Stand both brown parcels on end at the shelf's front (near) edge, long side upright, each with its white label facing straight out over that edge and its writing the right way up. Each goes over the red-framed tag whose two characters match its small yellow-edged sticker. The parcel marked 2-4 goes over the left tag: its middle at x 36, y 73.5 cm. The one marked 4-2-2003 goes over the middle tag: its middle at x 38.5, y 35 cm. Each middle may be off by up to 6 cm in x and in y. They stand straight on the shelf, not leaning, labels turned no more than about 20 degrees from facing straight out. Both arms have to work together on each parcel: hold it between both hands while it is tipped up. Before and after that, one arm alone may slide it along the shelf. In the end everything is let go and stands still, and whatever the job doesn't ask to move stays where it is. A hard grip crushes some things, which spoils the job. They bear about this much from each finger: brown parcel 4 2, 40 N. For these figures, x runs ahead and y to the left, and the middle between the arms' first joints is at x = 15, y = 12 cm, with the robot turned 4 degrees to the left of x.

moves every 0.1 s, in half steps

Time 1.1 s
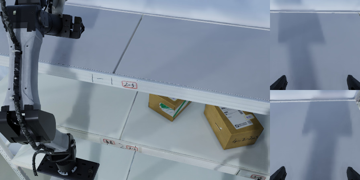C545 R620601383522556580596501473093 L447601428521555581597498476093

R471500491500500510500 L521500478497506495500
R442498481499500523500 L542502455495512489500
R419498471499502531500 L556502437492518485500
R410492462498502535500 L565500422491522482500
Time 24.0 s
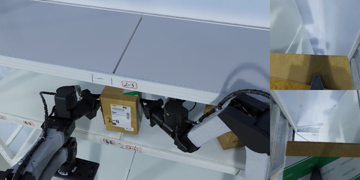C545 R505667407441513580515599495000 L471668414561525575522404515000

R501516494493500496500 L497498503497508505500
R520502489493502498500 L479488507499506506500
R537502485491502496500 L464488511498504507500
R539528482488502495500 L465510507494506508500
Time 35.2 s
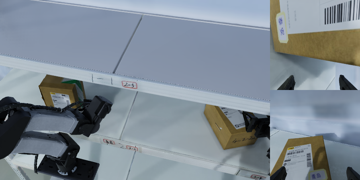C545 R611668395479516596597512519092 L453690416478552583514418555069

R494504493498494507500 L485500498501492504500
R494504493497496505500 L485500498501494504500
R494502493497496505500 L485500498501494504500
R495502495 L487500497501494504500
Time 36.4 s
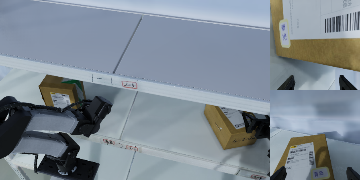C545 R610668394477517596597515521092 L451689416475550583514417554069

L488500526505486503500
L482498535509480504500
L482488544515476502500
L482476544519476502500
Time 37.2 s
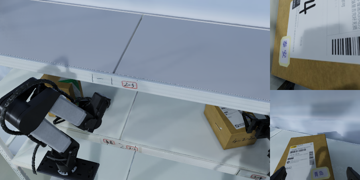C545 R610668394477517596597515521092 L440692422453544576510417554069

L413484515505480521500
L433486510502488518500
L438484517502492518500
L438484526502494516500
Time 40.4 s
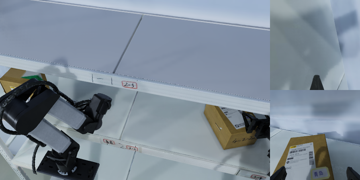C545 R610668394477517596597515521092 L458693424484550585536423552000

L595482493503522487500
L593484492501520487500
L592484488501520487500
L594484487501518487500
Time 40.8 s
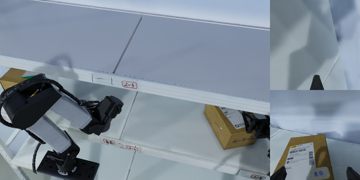C545 R610668394477517596597515521092 L472693421498551586540422548000

L593484485501518489500
L593484483501516489500
L594484481501516489500
L592484481501514489500
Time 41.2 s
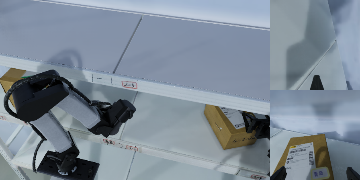C545 R610668394477517596597515521092 L486692417509552585543421544000

L592484479501514489500
L591482477503514489500
L593482475503514489500
L593484475503512489500
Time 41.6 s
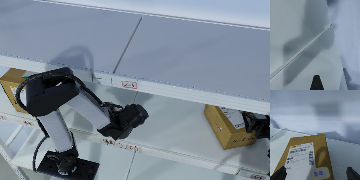C545 R610668394477517596597515521092 L500691412518551584545419539000

L595484475503510489500
L592484473501510489500
L592486471501510489500
L592486471503510489500
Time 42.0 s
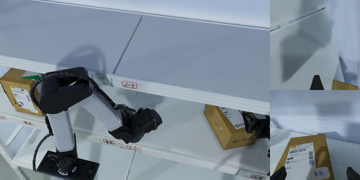C545 R610668394477517596597515521092 L514690408526550583544418536000

L589488470504510491500
L591488467504510491500
L593486467503508489500
L593486467503508489500
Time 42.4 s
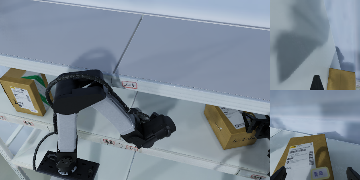C545 R610668394477517596597515521092 L528690402533547582544416532000

L591488467503508489500
L588490466504508491500
L588492466504508491500
L592490463504508491500
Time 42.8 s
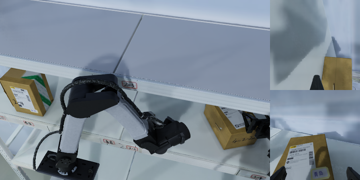C545 R610668394477517596597515521092 L541690397538545581542414528000

L592490463501506489500
L590490463501506489500
L586490464502506491500
L579494468502506493500
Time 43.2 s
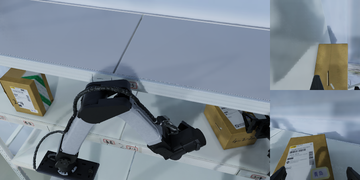C545 R610668394477517596597515521092 L555689391543542580539412526000

L569496473502504493500
L556496478503504495500
L547496482501502496500
L540496486
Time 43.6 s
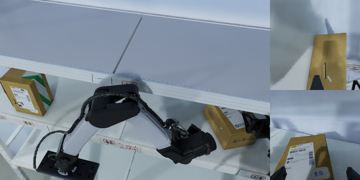C545 R610668394477517596597515521092 L563688388546540579537410524000

L538496487501502496500
L532498488
L530500486
L530500486501502496500
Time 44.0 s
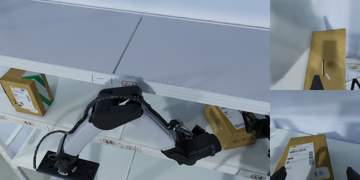C545 R610668394477517596597515521092 L566688387546540579537410524000

L530498488
L530498488
L526496489
L520496491
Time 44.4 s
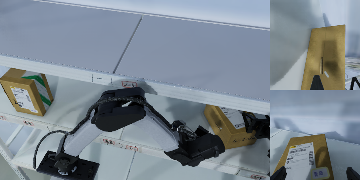C545 R610668394477517596597515521092 L569688387547539579536410524000

L515498492
L513500493
L513500493
L513500493
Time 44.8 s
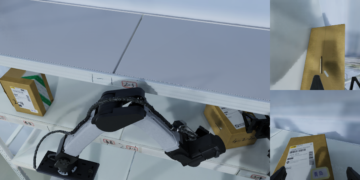C545 R610668394477517596597515521092 L569688386547539579536410523000

L511500493
L507500496
hold
hold
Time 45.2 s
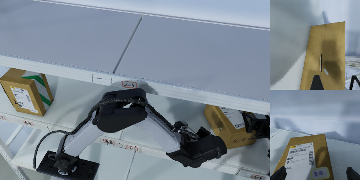C545 R610668394477517596597515521092 L570688386547539579536409523000

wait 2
R500518502494502510500 L516498504499500496500
R501536504486502518500 L529498509
R501550506478504526500 L540498513499500494500
R503552505476506529500 L543498514497500495500
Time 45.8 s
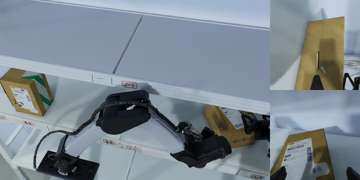C545 R611673395477522595595524518092 L575688385548537579533408523000

R501554506473508531500 L540502513497502497500
R499562504471508534500 L537502516495502497500
R488546501471508534500 L533506519496504499500
R479528499475508531500 L534508520494506499500
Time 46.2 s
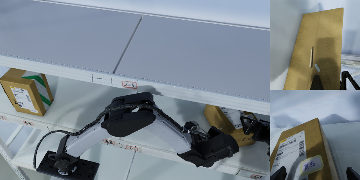C545 R611680396477530593591540510092 L582687386550536579529407524000

R463522491471506534500 L540500513493512496500
R455524484466504539500 L545492505489518490500
R443522479466506537500 L510490498490518492500
R423518474468504539500 L481486490490518492500
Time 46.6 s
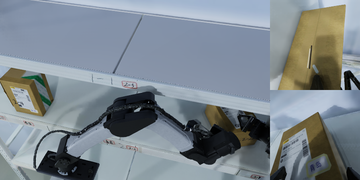C545 R608680396479536591587549501093 L583688388551537578528407525000

R399516465470500538500 L453488485488518495500
R386522456473496540500 L437480478487520497500
R396530454470500536500 L443462479487518491500
R402532454469502534500 L443452479488516486500
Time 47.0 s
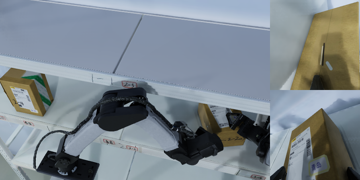C545 R594677393474538589582558499093 L569692387551544574537411527000

R405532456471502532500 L443450479488516484500
R411532456473502531500 L446450480487514483500
R413532458472502530500 L447450478487514481500
R416528459472504530500 L447450476488514478500
